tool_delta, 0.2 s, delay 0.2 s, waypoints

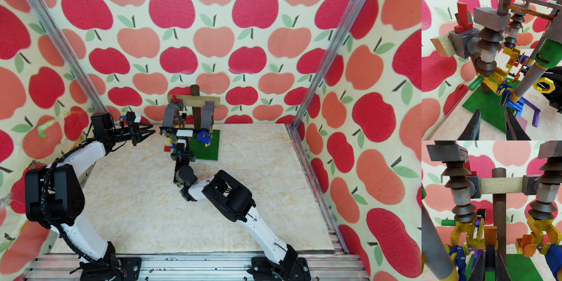R -115 605 510, 7 -27 96, 100 3 -6, 12. L -265 556 537, 87 18 46, 43 18 -88, 30. Camera 798, 0 76 65, 100 0 0

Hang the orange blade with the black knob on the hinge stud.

R501501500500500500488 L500500500500500500499
